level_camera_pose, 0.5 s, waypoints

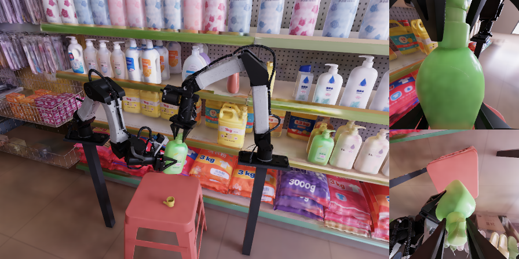R -62 546 849, -21 97 -10, 91 15 -39, 35. L -98 636 834, 89 25 38, 39 0 -92, 61. Camera 774, 0 51 86, 100 0 0
R484636462479597490591515461035 L475659458589525538539500408061

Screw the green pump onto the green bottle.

R485636463481598489580509440062 L476658459589524540541499409021
